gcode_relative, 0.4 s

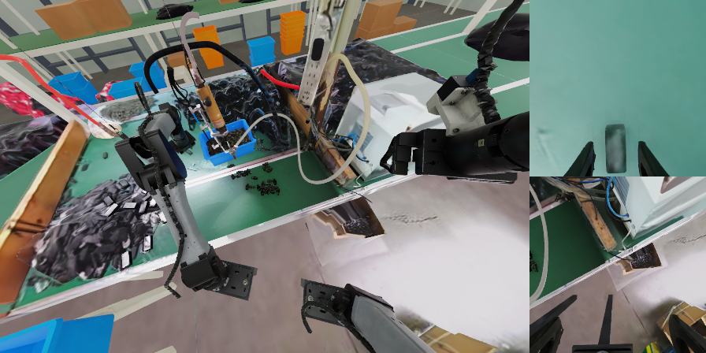R 270 -224 302, 46 -1 -89, 1 -100 2, 93. L 465 520 25, 19 34 -92, 88 -48 0, 39. Camera 56 1 550, 50 17 -85, 19 -98 -8

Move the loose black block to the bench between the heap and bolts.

T2 G91 G1 X-0.5 Y-0.5 Z-0.7 A0.0 B0.0 C0.0 S40.0
